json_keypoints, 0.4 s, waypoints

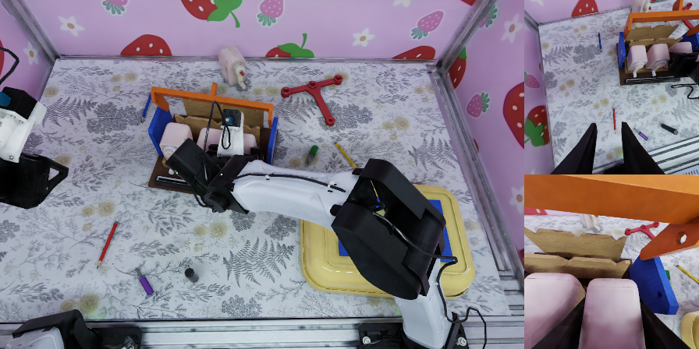R 381 20 93, 82 -20 -53, -18 -98 9, 56. L 248 314 244, 56 -15 -82, -27 -96 -1, 31. Camera 0 -3 696, 47 -3 -88, -2 -100 3
{"right": {"points": [282.1, 43.8, 156.9, 387.4, 57.0, 89.4, 373.9, -17.2, 96.2]}, "left": {"points": [181.8, 332.1, 341.7, 241.8, 289.9, 243.4, 255.2, 338.7, 243.7]}}

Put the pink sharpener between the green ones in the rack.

{"right": {"points": [278.2, 47.7, 150.9, 379.6, 40.6, 85.0, 373.9, 7.2, 88.6]}, "left": {"points": [181.4, 332.3, 342.1, 241.0, 290.3, 243.5, 254.2, 338.6, 243.6]}}
